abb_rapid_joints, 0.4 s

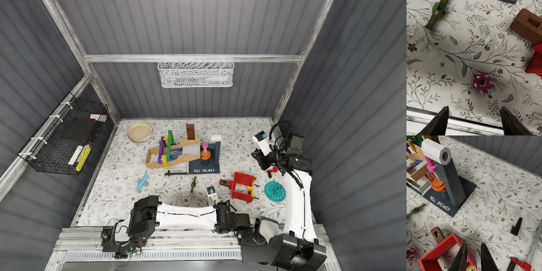R joints -20 62 64 -55 -37 -39, 284 -288 255, 63 44 -64, 57 -82 0, 16. L joints -88 126 103 -71 -28 -102, 93 -104 83, 48 6 -87, 21 -98 6, 59. Camera -119 -55 894, 63 0 -78, -1 -100 -1
T_ROB_R: MoveAbsJ [-19.7,62.0,64.4,-55.3,-37.3,-39.5], vmax, fine, tool0;
T_ROB_R: g_MoveTo 15.6;
T_ROB_L: MoveAbsJ [-88.0,125.5,103.5,-71.4,-28.2,-102.4], vmax, fine, tool0;
T_ROB_L: g_MoveTo 59.3;

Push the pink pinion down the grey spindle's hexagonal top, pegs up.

T_ROB_R: g_MoveTo 15.2;
T_ROB_L: MoveAbsJ [-89.5,130.6,105.5,-70.0,-34.3,-100.9], vmax, fine, tool0;
T_ROB_L: g_MoveTo 60.6;
